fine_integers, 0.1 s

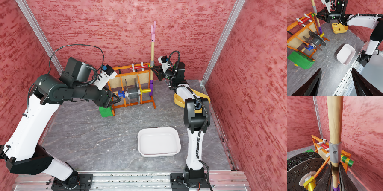R 591 -129 274, 57 82 -3, 82 -57 -1, 16. L 256 64 407, 39 -61 -69, -72 -67 18, 70. Camera -131 -60 883, 63 -1 -77, -1 -100 0
59147,-12918,27423,-16748,-8606,-16099,1563,25608,6431,40676,23540,-9275,8715,6997

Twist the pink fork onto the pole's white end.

59251,-12988,27247,-16745,-8664,-16177,0,25608,6432,40680,23551,-9271,8703,6988
